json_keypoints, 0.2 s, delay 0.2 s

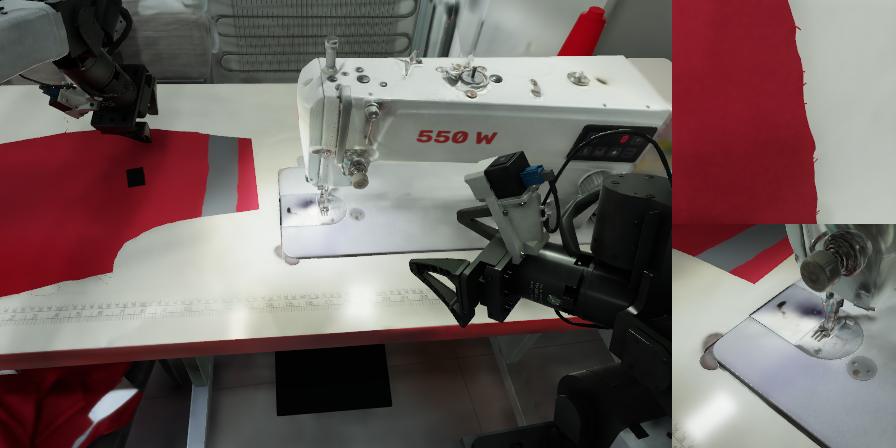R 201 -207 141, 72 58 -38, 62 -78 0, 92. L 578 146 29, 36 -24 -90, 88 -22 41, 49. Camera -81 -14 530, 63 -16 -76, -18 -98 6
{"right": {"points": [113.9, -276.5, 186.5, 165.7, -163.4, 140.8, 235.5, -251.3, 140.3]}, "left": {"points": [534.2, 174.8, 136.8, 608.4, 138.5, 43.2, 547.2, 153.4, 14.5]}}

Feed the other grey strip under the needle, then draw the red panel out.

{"right": {"points": [113.9, -276.5, 186.4, 165.6, -163.4, 140.8, 235.4, -251.3, 140.3]}, "left": {"points": [517.8, 179.0, 154.0, 592.7, 142.9, 60.7, 530.8, 158.0, 31.5]}}
